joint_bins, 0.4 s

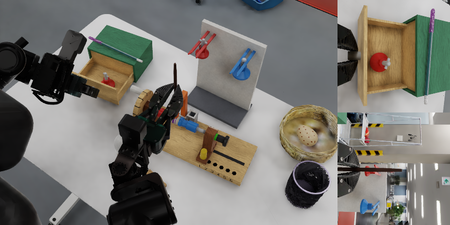R joints -13 -21 54 -106 -16 -1 -46, 513 17 235, 98 17 7, 17 -99 0, 7. L joints -10 28 -1 -106 75 68 54, 484 301 46, 52 9 -85, 17 -98 1, 16. Camera 18 -325 967, 47 34 -81, 59 -81 0

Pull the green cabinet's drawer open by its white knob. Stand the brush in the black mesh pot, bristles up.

123 104 124 96 119 178 129 0 128 128 129 127 129 129 129 82
